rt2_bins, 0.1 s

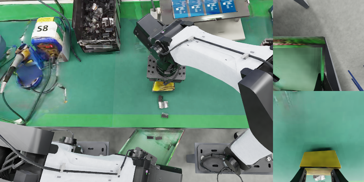R 234 -40 39, 3 1 -100, -7 -100 -1, 42. L -31 36 -16, 3 0 -100, -88 48 -2, 3. Camera -4 2 712, 28 6 -96, 1 -100 -6

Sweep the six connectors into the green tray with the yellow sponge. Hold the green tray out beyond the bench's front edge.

0 122 128 127 128 128 128 154 128 128 128 128 128 128 255
